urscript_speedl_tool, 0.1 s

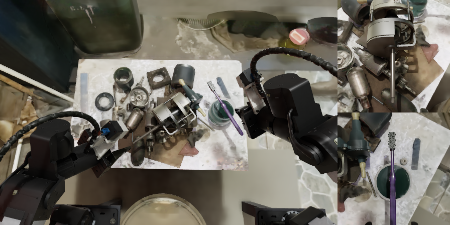R 185 575 170, -26 84 48, 88 0 48, 34. L -126 599 89, 63 66 42, 56 -2 -83, 44. Camera 778, -1 96 27, 100 1 0

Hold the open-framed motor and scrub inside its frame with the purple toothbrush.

speedl(in_tool([-0.004, 0.002, 0.006, 0.00, 0.00, 0.00]), a=5) # right
rq_move(162) # right
speedl(in_tool([0.000, 0.000, 0.000, 0.00, 0.00, 0.00]), a=5) # left
rq_move(133) # left
